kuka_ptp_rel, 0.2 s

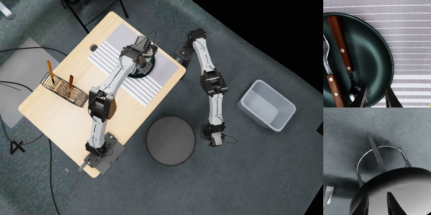R joints 141 170 130 -44 10 -65, -399 -45 466, 2 21 -98, -43 88 18, 28. L joints -77 135 120 -63 3 14, 105 -97 715, 0 -21 -98, -100 3 0, 28. Camera -208 137 1712, 10 -12 -99, -77 -64 0

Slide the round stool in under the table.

R: GRIP(28.1)
L: PTP_REL {A1 -2.54, A2 -3.74, A3 -6.72, A4 2.44, A5 0.71, A6 1.19}
